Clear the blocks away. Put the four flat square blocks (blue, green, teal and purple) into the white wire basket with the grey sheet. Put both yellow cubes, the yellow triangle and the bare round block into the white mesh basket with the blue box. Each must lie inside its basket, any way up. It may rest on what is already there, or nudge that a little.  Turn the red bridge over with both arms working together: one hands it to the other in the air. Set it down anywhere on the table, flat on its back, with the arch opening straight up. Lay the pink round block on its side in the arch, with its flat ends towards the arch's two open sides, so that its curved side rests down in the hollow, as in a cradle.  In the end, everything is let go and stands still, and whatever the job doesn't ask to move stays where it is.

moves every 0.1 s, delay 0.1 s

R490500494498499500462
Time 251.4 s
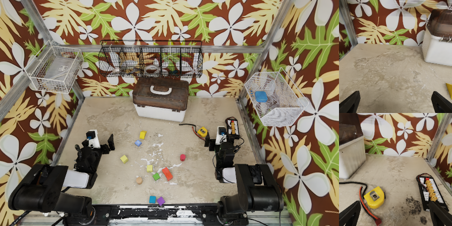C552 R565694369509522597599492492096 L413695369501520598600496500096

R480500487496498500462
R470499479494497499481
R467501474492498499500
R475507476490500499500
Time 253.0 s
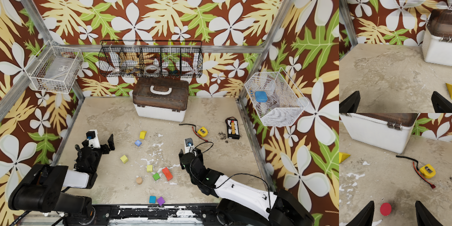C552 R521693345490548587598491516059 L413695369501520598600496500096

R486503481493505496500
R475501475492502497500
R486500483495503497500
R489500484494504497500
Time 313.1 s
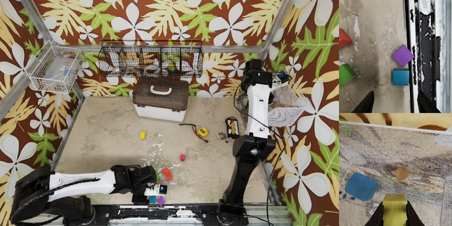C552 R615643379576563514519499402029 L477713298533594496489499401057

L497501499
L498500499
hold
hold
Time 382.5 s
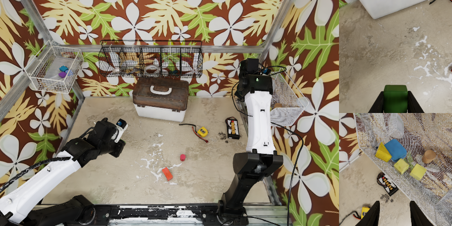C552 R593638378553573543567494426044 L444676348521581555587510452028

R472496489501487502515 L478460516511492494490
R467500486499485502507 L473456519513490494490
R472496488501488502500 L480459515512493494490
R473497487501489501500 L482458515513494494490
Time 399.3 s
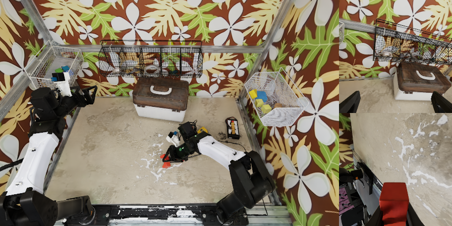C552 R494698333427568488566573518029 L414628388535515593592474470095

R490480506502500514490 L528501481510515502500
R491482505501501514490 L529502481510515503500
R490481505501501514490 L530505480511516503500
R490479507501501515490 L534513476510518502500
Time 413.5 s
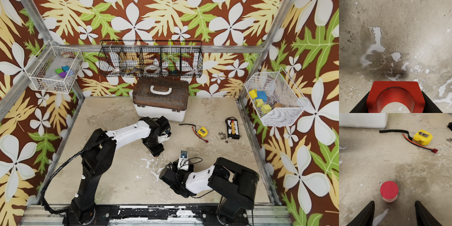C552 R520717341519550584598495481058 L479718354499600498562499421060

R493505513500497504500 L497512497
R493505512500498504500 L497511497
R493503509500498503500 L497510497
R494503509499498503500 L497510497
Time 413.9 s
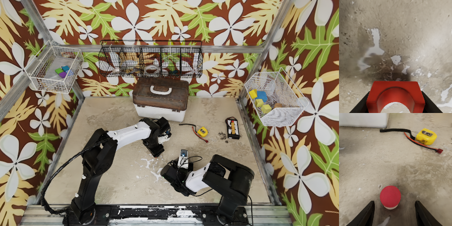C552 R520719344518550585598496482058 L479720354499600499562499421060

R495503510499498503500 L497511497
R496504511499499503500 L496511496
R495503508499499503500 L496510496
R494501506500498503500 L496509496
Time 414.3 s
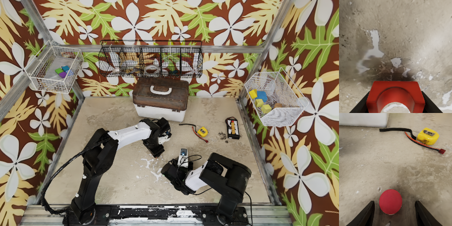C552 R520720346518550585598496482058 L480721354500600499562499421060

R494499505500498504500 L496507497
R494499505500499504500 L496507496
R496500504499499503500 L496507496
R496500504499499503500 L496507496
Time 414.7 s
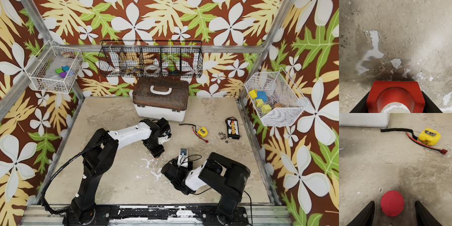C552 R520720346517550585598497482058 L480722354500600499562499421060

R496500503 L497505497
R496499502 L498503499
R497499502
R498499501
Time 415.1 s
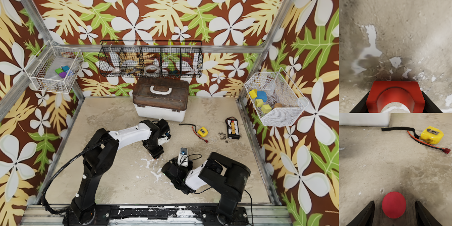C552 R519721347515551584599498483058 L479723353499600498562499421060

R499499501
hold
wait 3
R500499501500500500460 L499501499500499500522
R500499501500500500460 L499501499500499500522
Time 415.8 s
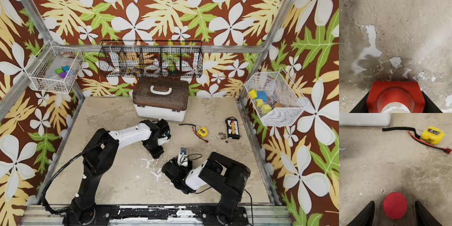C552 R519721347515551585599499483048 L479723354499600498562499421061

R500499500500500500463 L499501499500499500520
R500499500500500500473 L501497501
R500499500500500500473 L502496502
R500499500500500500473 L502496502
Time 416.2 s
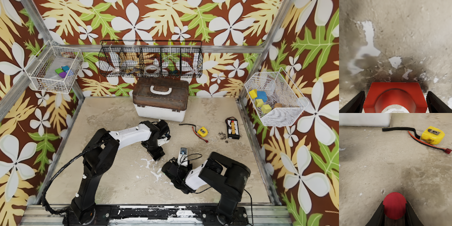C552 R519721347515551585599499483028 L478724353498600497562499422081

L501496502
R500493500497502502490 L501487502501498499500
R500487500493503504490 L501477502502497498500
R500478499489505507490 L499464502504494498500
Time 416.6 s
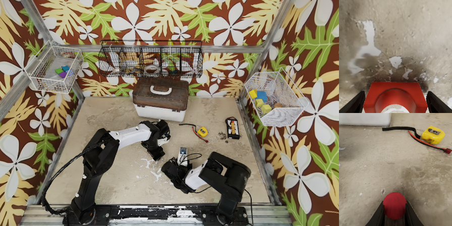C552 R518720347515553584599499483028 L478724353498600497563499422082

R502475497484507509490 L496451501505492497500
R506476493479508509490 L482445500508488496500
R509479489475508508490 L469444498511485496500
R509484486474508507490 L458456495511484497500
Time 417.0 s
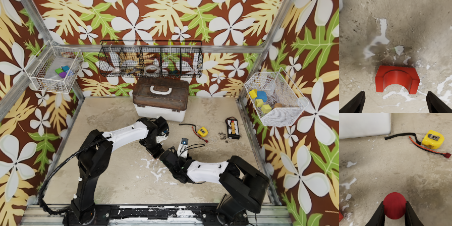C552 R516708350513562577597510476028 L477714353500600502569501427082

R506488484474507506490 L452469494510483498500
R505495483477506505490 L461481498508485498500
R500497484478506506490 L465483499509486497500
R495498487478506507490 L465481501510486496500
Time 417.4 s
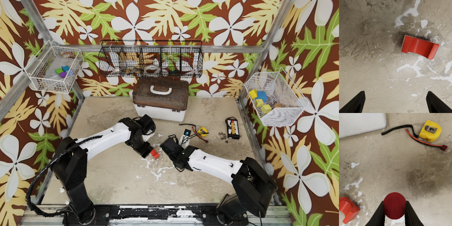C552 R516701350511577563594513467028 L462704350500600509579505439082

R493498490481506506490 L469481500510488497500
R487503491480506506490 L467479501511487497500
R483507490478507506490 L466479501511486497500
R484508491480506505490 L468484500509488497500
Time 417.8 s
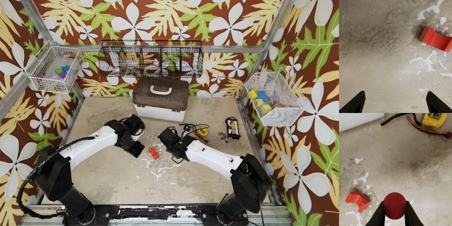C552 R511697350506587549590516460028 L452700349501599516587507451082

R482507492480507507490 L465482500510487497500
R481506491479507507490 L464482499510487497500
R483506492481507506490 L469484498509488498500
R481506493480507507490 L467482499510487498500
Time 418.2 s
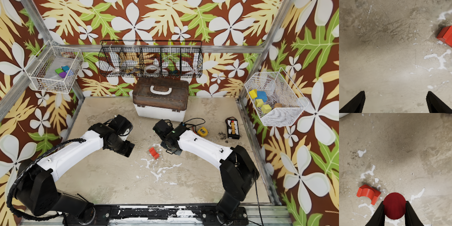C552 R504697352501594535586517452028 L441695348500597524593508464082

R480506491479507507490 L465483498510487498500
R483505491481507506490 L467487497508488498500
R481505491480507507490 L465484497509488498500
R480505489478507507490 L464484497509488498500
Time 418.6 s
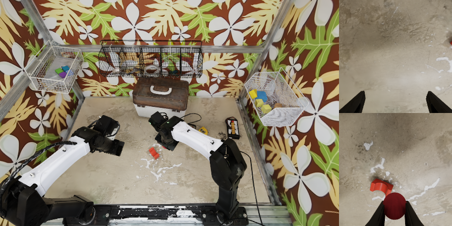C552 R496697354494597522582518445028 L430690347499595531597508478082

R482505491480506506490 L468487496508489499500
R481506490479507506490 L467486495508489499500
R480505488477507506490 L465485495508489499500
R482504489479506506490 L467487495507490499500
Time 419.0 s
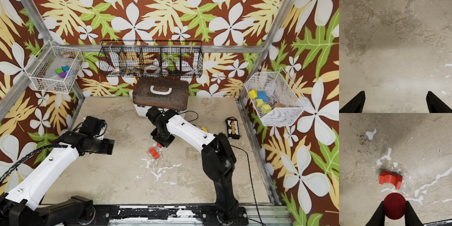C552 R488697356486599508577516438028 L419686347496592538600507493082

R483506488479507506490 L467486495508490499500
R486508486477507506490 L468486495508491498500
R487507488479507505490 L471488495507492498500
R491511487478506506490 L472487496508493498500
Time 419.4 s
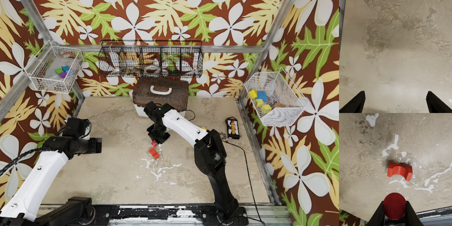C552 R482697357477597495572513432028 L406682346490589544599506510082

R496512485479506505490 L476488496507495498500
R497512485480506505490 L476489497507495498500
R497510487483505504490 L483490499506497499500
R497508487485504504490 L488490501506499499500
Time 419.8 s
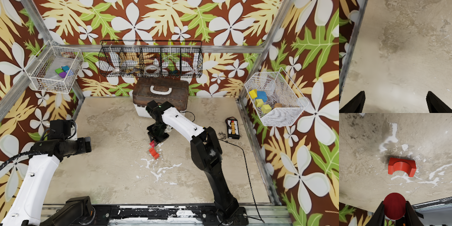C552 R480700357470594483567508426028 L396679344486587546597504522082

R498507487486503503490 L491490502506500499500
R500507488487503503490 L491489502507500499500
R501508488487503502490 L492488503507501500500
R501508488488502501490 L494488504507501500500
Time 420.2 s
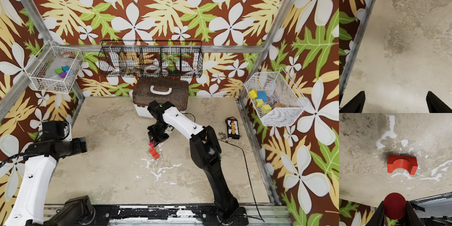C552 R479701357465591478565506424028 L392678343485587547596502527082

R501509488488502501490 L494488505507501500500
R501509488488502501490 L494487505507501500500
R501508488489502501490 L493486505508501500500
R502507488490502500490 L496486506508502501500
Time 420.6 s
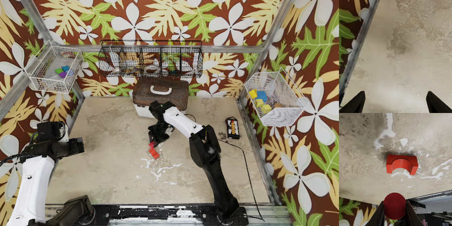C552 R479702357463589475564505423028 L390678342484587547595501530082

R502507488491501500490 L499486507507503501500
R502507488491501499490 L501487508507503502500
R502507488491501499490 L501488508507503501500
R502507488492501499490 L501488508507503502500
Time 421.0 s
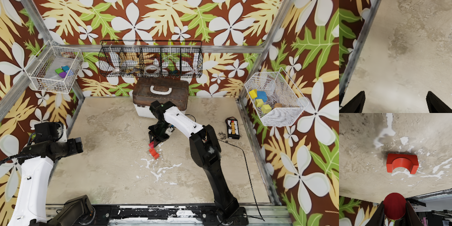C552 R478702357461588474563505423028 L389677342484587547595501530082

R502507488492501498490 L501488508507503502500
R503507489493501498490 L500489508506502502500
R503506491494501498490 L500491507505502501500
R502503494496500499490 L500494505
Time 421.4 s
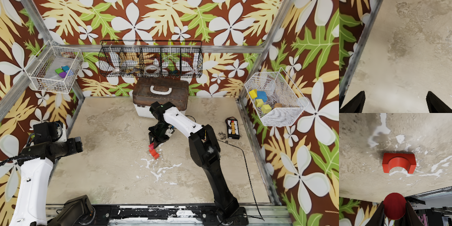C552 R479703355461587470563501422028 L389676343484585551596500529082

R501501497 L500496503
L500497502
L499498501
hold
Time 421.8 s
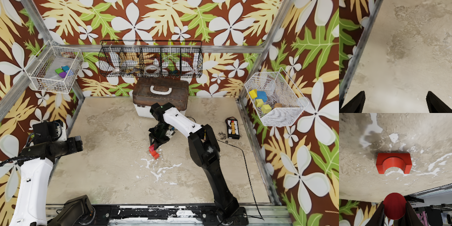C552 R479704354462587467562498422028 L389675344485584553596500528082

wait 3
R500508501
R500516502
R500518502
R498519504
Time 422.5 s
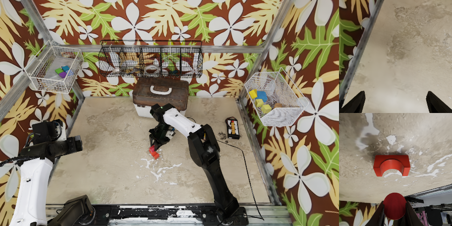C552 R479706353463587466562496422028 L389674344485583553596500528082

R497517505
R497515505503500501490
R497513505503500501490
R497509505503500501490
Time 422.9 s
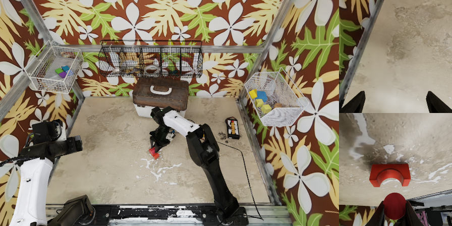C552 R480711353463586466562496422028 L389674344485583553596500528082

R497509505
R498510504
R498513503
R499512503
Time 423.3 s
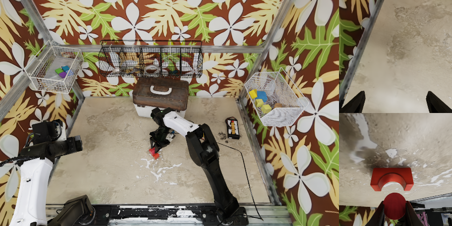C552 R479712353462587467562497422028 L389674344485583553596500528082

R498509504
R498505504
R498504504
R498503503
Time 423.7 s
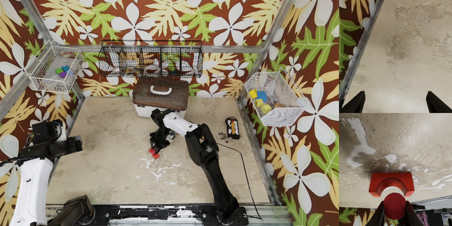C552 R479714353462587467562497422028 L389674344485583553596500528082

R499503503
R499503502
R500502502
R500502501
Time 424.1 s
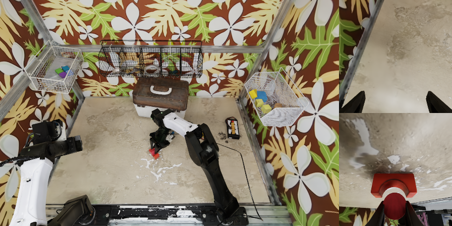C552 R479715354462587468562499422028 L389674344485583553596500528082

hold
hold
hold
hold
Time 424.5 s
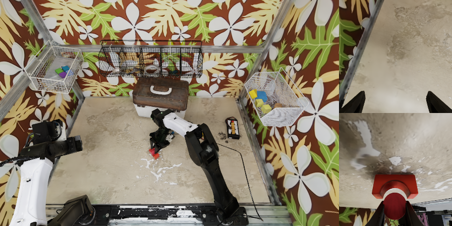C552 R479715354462587468562499422028 L389674344485583553596500528082

R501500500500501500519
R501500500500501500519
R500499500500500500517
R499497501
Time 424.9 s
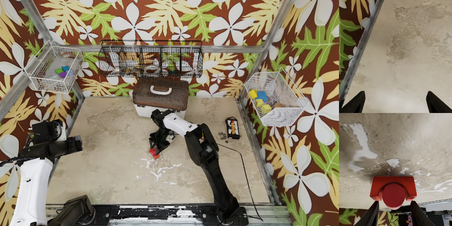C552 R479716354462587468562498422046 L389674344485583553596500528082

R499497501
R499497501
R499488501
R499479501
R502466499501500499500
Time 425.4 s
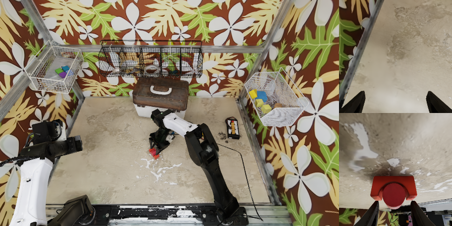C552 R479715354462587468562499422046 L389674344485583553596500528082

R505456495502500497500
R515450487505500492500
R523444480510500488500
R527440474514500485500
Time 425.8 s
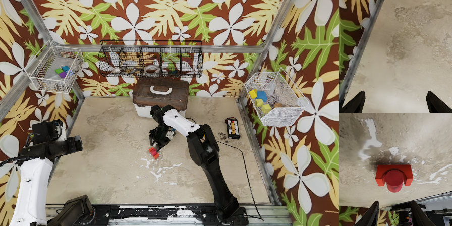C552 R481707354466589471561498421046 L389674344485583553596500528082

R529442470515500483500
R530453471514500482500
R531463475512501482500
R525478484508501486500
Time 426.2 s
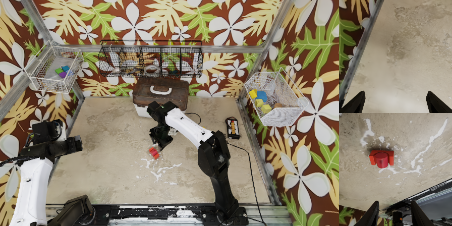C552 R486690347479596484562501422046 L389674344485583553596500528082

R518487490505501491500
R512493495502501494500
R508493495502501497500
R506492495
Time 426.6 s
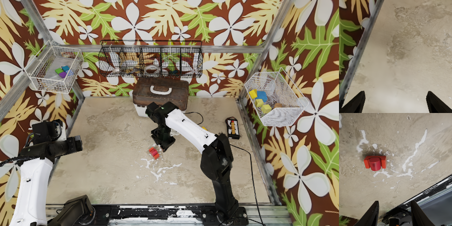C552 R490687344487598488562498421046 L389674344485583553596500528082

R504492496
R503492496
R502494496
R501497497
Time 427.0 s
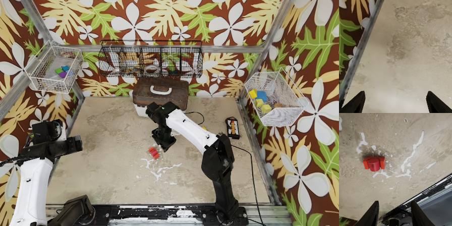C552 R491686344488599489561499421046 L389674344485583553596500528082

hold
hold
hold
hold
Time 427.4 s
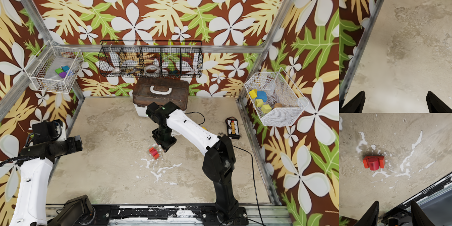C552 R492685343488599490561499421046 L389674344485583553596500528082

hold
hold
hold
hold
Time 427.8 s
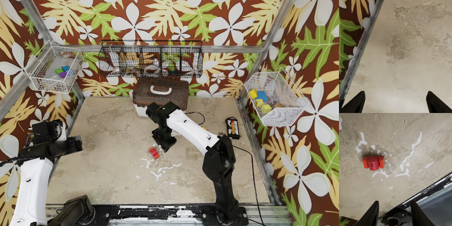C552 R492685343488599490561499421046 L389674344485583553596500528082

hold
hold
hold
hold
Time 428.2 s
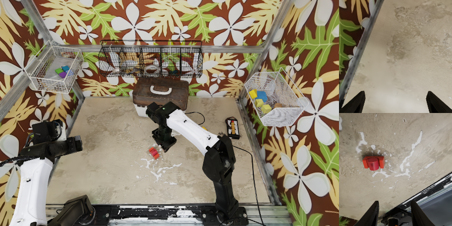C552 R492685343488599490561499421046 L389674344485583553596500528082

hold
hold
hold
hold
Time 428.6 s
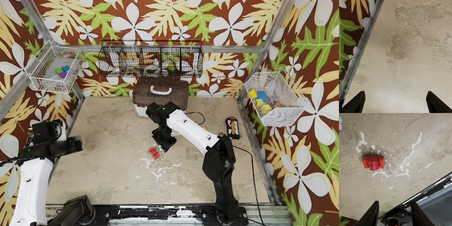C552 R492685343488599490561499421046 L389674344485583553596500528082

done
